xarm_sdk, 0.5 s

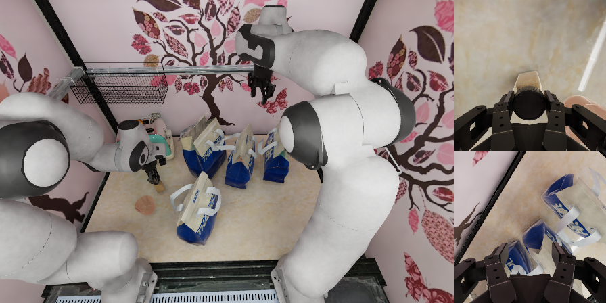R 604 -201 370, -2 5 -100, -81 -58 -1, 58. L 383 274 102, 0 1 -100, -97 -25 0, 39. Camera -133 -54 881, 65 -1 -76, -2 -100 -1
right.set_servo_cartesian([604.4, -201.4, 369.9, -179.4, 2.9, -54.5])
right.set_gripper_position(579)
left.set_servo_cartesian([383.4, 273.7, 102.3, -180.0, 0.4, -75.6])
left.set_gripper_position(391)

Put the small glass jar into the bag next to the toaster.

right.set_servo_cartesian([604.5, -201.2, 369.9, -179.4, 2.9, -54.6])
right.set_gripper_position(576)
left.set_servo_cartesian([382.6, 274.0, 223.7, -179.7, 0.3, -75.6])
left.set_gripper_position(0)
